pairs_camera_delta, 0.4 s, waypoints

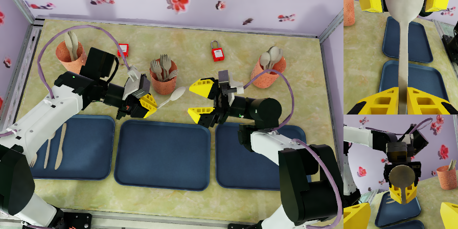R 57 -39 699, -99 -16 -7, 8 -80 60, 72. L -53 -19 738, 90 29 33, -5 82 -57, 8. Camera 879, 1 -34 -94

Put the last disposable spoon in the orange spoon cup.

R: position x=+0 y=-3 z=-4 rotation rx=+0.7 ry=+0.0 rz=+0.8 grip=+1 | L: position x=+1 y=+0 z=+0 rotation rx=+0.0 ry=+1.4 rz=+0.1 grip=-8
